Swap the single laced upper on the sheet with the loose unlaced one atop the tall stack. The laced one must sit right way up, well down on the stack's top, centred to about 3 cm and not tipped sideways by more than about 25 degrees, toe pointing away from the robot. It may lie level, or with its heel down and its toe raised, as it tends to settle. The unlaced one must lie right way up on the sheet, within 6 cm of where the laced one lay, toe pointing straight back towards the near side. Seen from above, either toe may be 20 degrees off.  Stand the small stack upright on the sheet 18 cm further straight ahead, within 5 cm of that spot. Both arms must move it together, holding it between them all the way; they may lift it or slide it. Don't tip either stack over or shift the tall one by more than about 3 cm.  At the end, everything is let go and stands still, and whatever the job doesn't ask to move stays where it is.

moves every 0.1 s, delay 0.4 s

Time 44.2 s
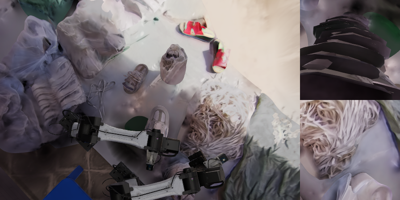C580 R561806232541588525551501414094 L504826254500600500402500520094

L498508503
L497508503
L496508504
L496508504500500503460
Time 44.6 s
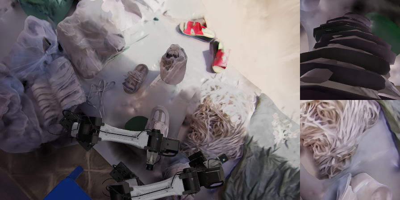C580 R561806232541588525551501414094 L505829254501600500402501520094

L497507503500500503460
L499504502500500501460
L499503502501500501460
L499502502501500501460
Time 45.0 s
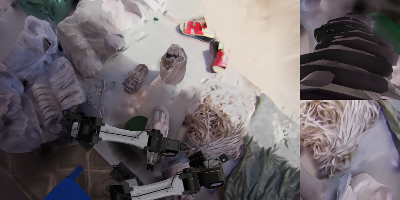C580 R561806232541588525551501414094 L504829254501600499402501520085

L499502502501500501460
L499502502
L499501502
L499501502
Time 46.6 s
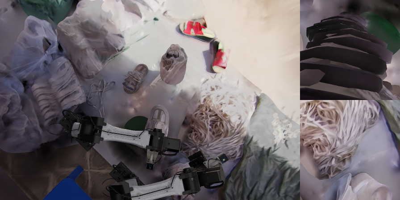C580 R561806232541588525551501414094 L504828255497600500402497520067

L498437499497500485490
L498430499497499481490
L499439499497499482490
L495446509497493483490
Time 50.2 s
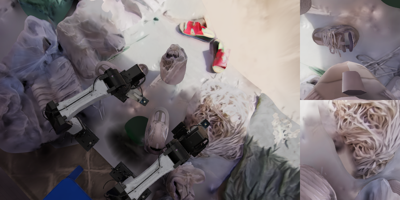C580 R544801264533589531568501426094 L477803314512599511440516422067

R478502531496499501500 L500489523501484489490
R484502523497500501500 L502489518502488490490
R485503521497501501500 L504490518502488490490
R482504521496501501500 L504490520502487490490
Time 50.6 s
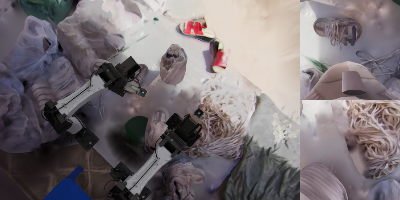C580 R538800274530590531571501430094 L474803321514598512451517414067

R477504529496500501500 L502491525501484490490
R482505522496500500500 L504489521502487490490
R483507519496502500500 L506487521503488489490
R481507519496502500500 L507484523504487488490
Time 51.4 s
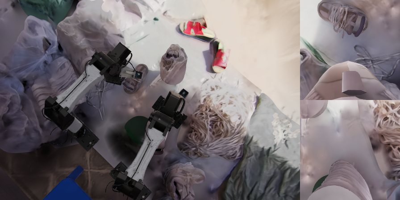C580 R524801292524592531576502435094 L467806333514598513477516404067

R474510525495502500500 L506483530505484488490
R480509518496502500500 L507484524505487489490
R481511516495503500500 L508483525505487489490
R480510517495503500500 L507483526505487488490
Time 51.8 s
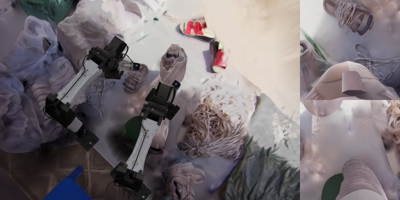C580 R516803300522593530578502437094 L465807339515598513490515402067

R475510525495502500500 L505483532505484488490
R479511517495501500500 L506482526505488489490
R480513515495502499500 L507482526505488489490
R479514515494503499500 L507482526506487488490
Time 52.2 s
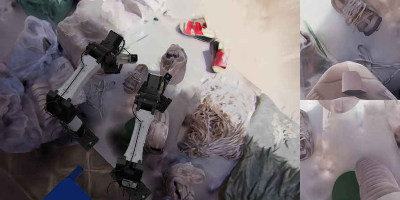C580 R508805308519594528578502438094 L462808346516598514504514401067

R474514523495502499500 L506483531506484488490
R479514516495501499500 L507482526506488489490
R480519513494502499500 L508482528506488489490
R481520513494503499500 L507481529506487489490
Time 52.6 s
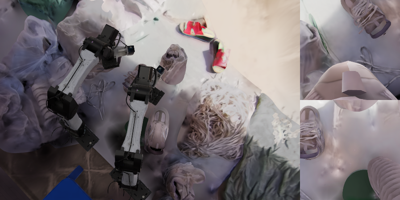C580 R500807315517595526579503439094 L460809352517597515518512402066

R477523521495502499500 L505482534506484488490
R481521514495501499500 L506482527506487490490
R482526511495501499500 L506482527506487490490
R484528511495502499500 L506481529506487489490
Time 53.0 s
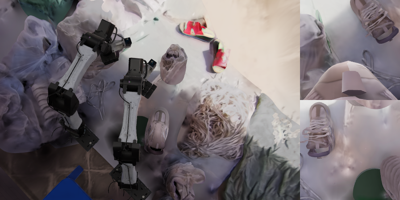C580 R492810323515596525580503440094 L458811358519597516531510406066

R480532517496502499500 L505481534506484488490
R483528512496501498500 L505481528506488490490
R485534509496501498500 L506481528506487490490
R487536509497501498500 L506481529506487490490
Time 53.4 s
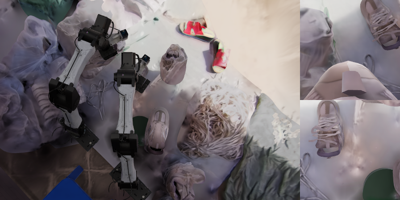C580 R485815329514596523580502440094 L456812364519597518543508410066

R487542512498502498500 L505481533506484489490
R490538508497501498500 L505481527506487491490
R491544505497501498500 L504482528506487491490
R493547503497501498500 L505481530506486490490
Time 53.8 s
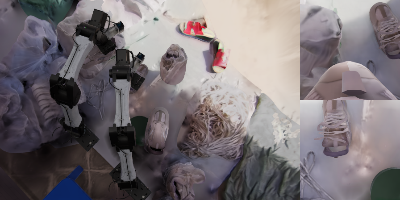C580 R479823333513597520580502440094 L453813372521596520556505417066

R493553504498501498500 L504481534506484489490
R494543504498501498500 L503481527506487491490
R493545504498501497500 L506480518507492493490
R493546504 L511478511507497494490
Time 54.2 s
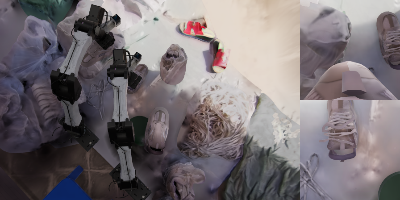C580 R475832337512597520580502440094 L451814378521595521567502425066

R493551502499501497500 L512476510508498494490
R496546499498501497500 L512476510508499494490
R497541500498501497500 L513477510508499494490
R498534501499501497500 L511478509508500495490
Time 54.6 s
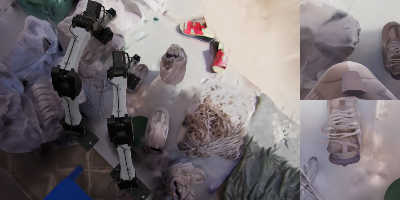C580 R473843338512597520580502440094 L449815383521595523575499434066

R498532500499501497500 L508483506506500496490
R498532497497501497500 L506487502504501498490
R498531495497501497500 L503489500503501499490
R499529494496501497500 L501490500
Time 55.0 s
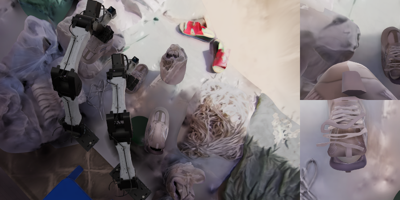C580 R471853339512597520580502440094 L450813385523594525576499435066

R499525495497500497500 L500492499
R499524494497500497500 L499495500
R499524494497500497500 L499498500
R499525493497500496500
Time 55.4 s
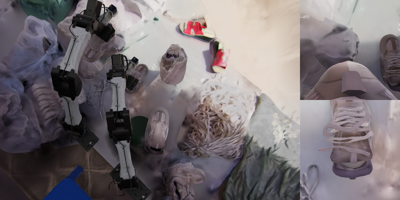C580 R470858341512597521580503440094 L452811386526593528576499435066

R500523492496500496500 L499502499
R500521491495501496500 L499502499
R501519491496501496500 L499502499
R502516491496501496500 L499502499
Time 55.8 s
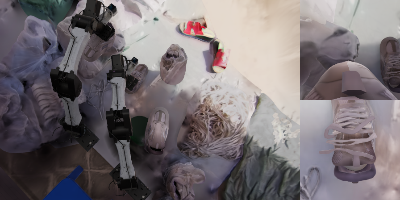C580 R470861342512597522580504440094 L452809386526592530576499435066

R502514492497501496500 L499502499
R502514492496501496500
R502513492496500497500
R502511493497500498500
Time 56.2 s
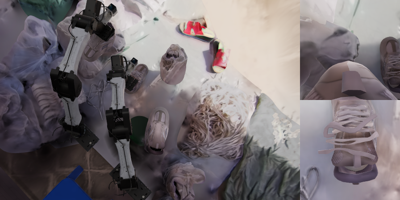C580 R469863341512597521580504440094 L452809386526592530576499435066

R502505495
R502500498
R500497501
R500497501
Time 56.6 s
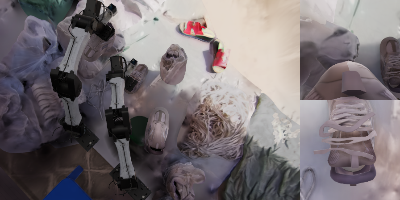C580 R469866340514597519580501440094 L452809386526592530576499435066

R500497501
R500497501
R500497501
R500497501
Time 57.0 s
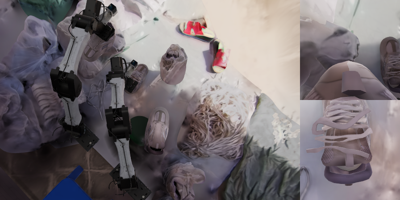C580 R470867339515597518580499439094 L452809386526592530576499435066

R500498501
R500498501
R500498501
R500513502
R501528502
R501536502500499500500
R502549500
R503555499498498500500
R503546499
R502542500
R502537502
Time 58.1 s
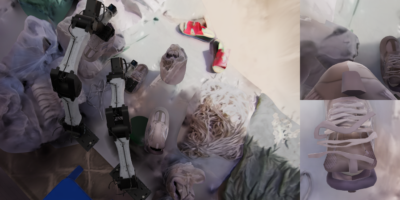C580 R470871340515597519580500439094 L452810386526592529576499435066

R501529503
R502529503
R501526504
R501524506
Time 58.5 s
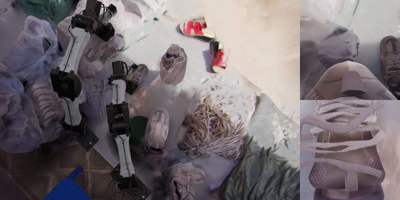C580 R470883339515597517580498440094 L452810386526592529576499435066

R501518506
R501516505
R501514506
R501514505
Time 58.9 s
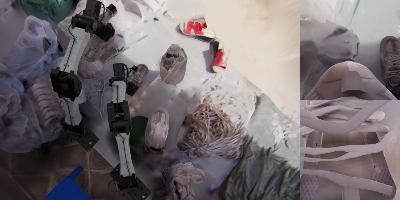C580 R470891339515597517580498440094 L452810386526592529576499435066

R501516504
R501516502
R501517503
R501515503
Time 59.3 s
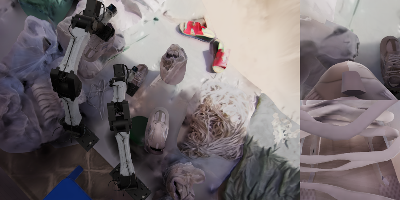C580 R470896340515597518580499441094 L452810386526592529576499435066

R501512503
R501508502
R501506502
R501506502
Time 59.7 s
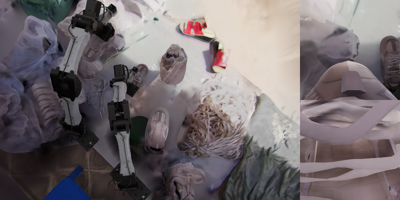C580 R470898340515597518580498441094 L452810386526592529576499435066

R501507502500499501460
R501506502500499501460
R501505501500499501460
R500504500500499501460
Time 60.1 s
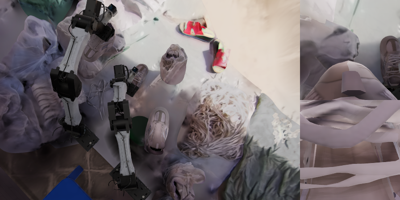C580 R470900340515597518581499441094 L452810386526592529576499435066

R500504500500499501460
R501504501500499501460
R501504500
R501503500
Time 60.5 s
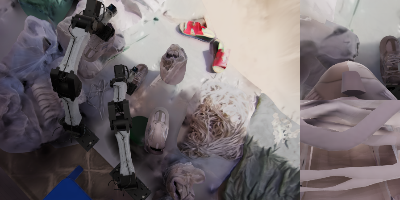C580 R470900340515597518581498441069 L452810386526592529576499435066

R500503500
R501503500
R500503500
R500503500
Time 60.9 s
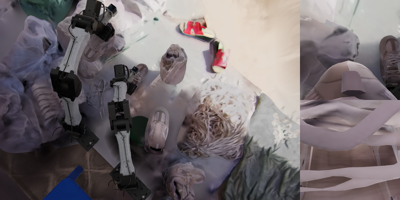C580 R470900340515597518581498441068 L452810386526592529576499435066

R500503500
R500503500
R500503500
R500503500
R500503500
R500503500
R501503500
R500503500
R499488499
R498473498
R497465497
R496452495
R495438494
R494429497
R494420500504502498490
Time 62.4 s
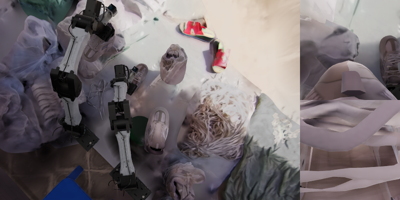C580 R470900340514597518582499442068 L452810386526592529576499435066

R495417500506502498490
R497419494505502497490
R498421491505502497490
R497424487504502497490
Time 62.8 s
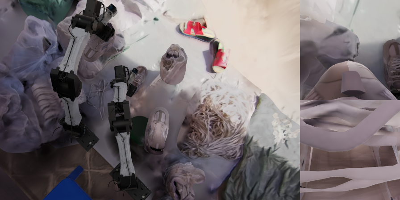C580 R470896336513598514582498443068 L452810386526592529576499435066

R497424485504502496490
R497437489503502496490
R497437488504502496490
R497436485504502495490
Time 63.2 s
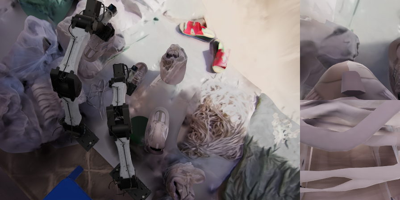C580 R470878335512598518582500443068 L452810386526592529576499435066

R498431479503501495490
R498437485504501495490
R498434487505502495490
R499435483504502495490
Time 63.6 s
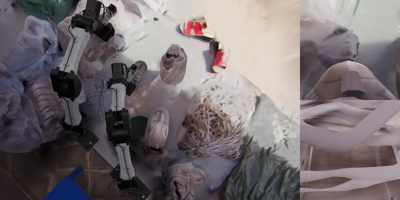C580 R470866332512597520583502444068 L452810386526592529576499435066

R499432477503501495490
R499441479503502495490
R500439479503502495490
R501439476503502494490
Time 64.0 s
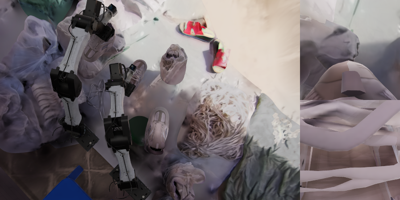C580 R470856330513597523583502444068 L452810386526592529576499435066

R502435471503501494490
R502441475504501495490
R504441473504501495490
R506443469504501495490
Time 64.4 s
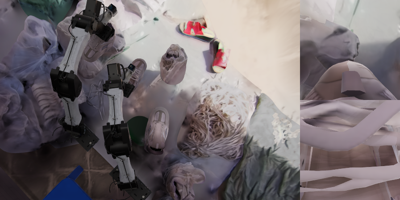C580 R469844327513596524583502445068 L452810386526592529576499435066

R508442462503501494490
R507449468503502494490
R510448467504502494490 L513507499
R512451462504501494490 L525515498
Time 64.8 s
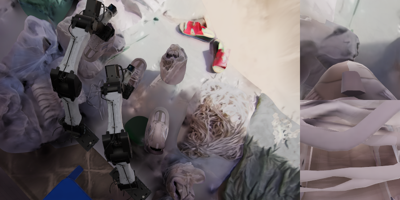C580 R470832323514595527584503446068 L452810386526592529576499435066

R515450455504501494490 L536521498
R513455462505501495490 L530516500
R515456462506501494490 L529518504502497499490
R518461459505502494490 L529522506501496499490
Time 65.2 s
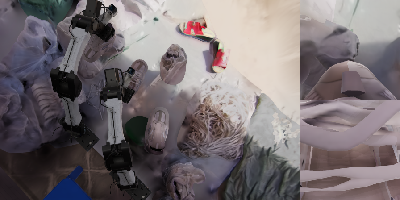C580 R471823317516595528584502446068 L453811386526592529575499434066

R523463452504502494490 L534528505500496500490
R520466461505502494490 L528524505500497500490
R520467460506502494490 L529529504
R521471457505501494490 L528532505500497500490
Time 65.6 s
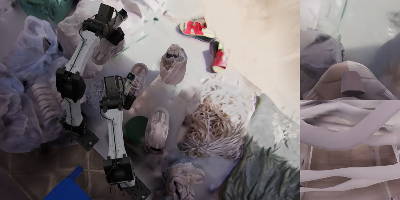C580 R472814309516594531586503449068 L463814383527592528573499432066

R525473450505502494490 L532536505500496500490
R520474460505502495490 L524532505499497500490
R519475460506501495490 L525535504
R520478458505501495490 L523537506
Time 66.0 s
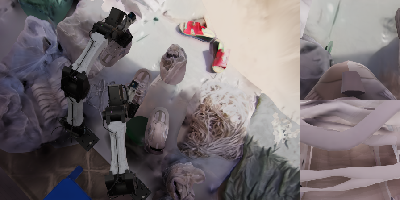C580 R477809300518592534586502450068 L472819382527592529573500432066

R524480450505501495490 L526543506500497500490
R517479460505501496490 L520538505
R515480460505500496490 L519540504
R515484458504499497490 L517541506
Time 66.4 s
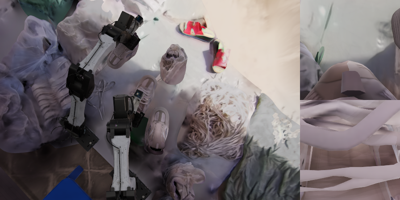C580 R483804289520591537587501450068 L480827382527592529574499433066

R519486450504499497490 L518547508
R513486458504500497490 L514541506
R509495461504498497490 L513544505
R509508462503498498490 L512545506
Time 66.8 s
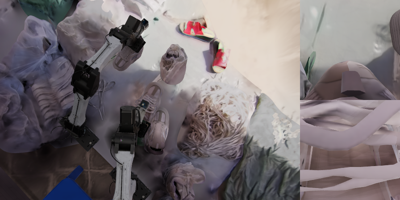C580 R489800281523589540587501450068 L486835382526592528574499433066

R512516458503499498490 L512550508
R509521467505499498490 L510557506
R503525480506498497490 L508560505
R500532489506497498490 L508558506
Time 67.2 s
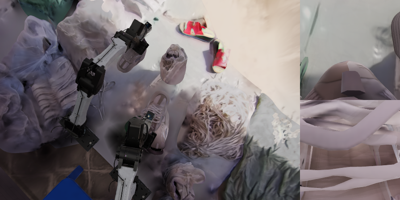C580 R496799269524587543587500451068 L490846383526592528574499433066

R500519495506498498490 L507541506
R501512498507500498490 L507540506
R501508502508500497490 L507542507
R500516500508501497490 L508550507
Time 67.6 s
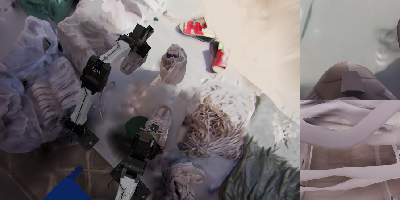C580 R500808258525588541587499450068 L492859384526592528575499433066

R500518499506502498490 L507557506
R500514500507502498490 L508554507
R501510501507502498490 L509545509503499499490
R500507499505503498490 L509529510503499498490
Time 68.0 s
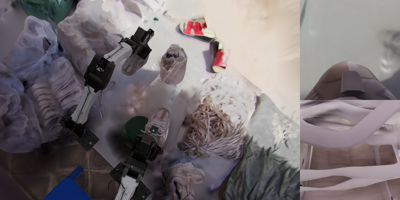C580 R500818257523588541588499453068 L493870385526592528575499434066

R499511498504503499490 L508524509503498498490
R498514496503503500490 L508522508503498498490
R498517495502504500490 L506525507503499499490
R497516495501503501490 L504526503
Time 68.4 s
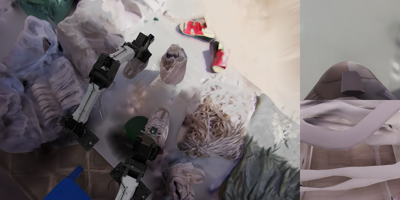C580 R500825257524587544589499454068 L493887385524593526575499434066

R496514494501504502490 L503525501
R495512492499504503490 L503521501
R494510491499503504490 L504518503
R494510490498503504490 L504517503
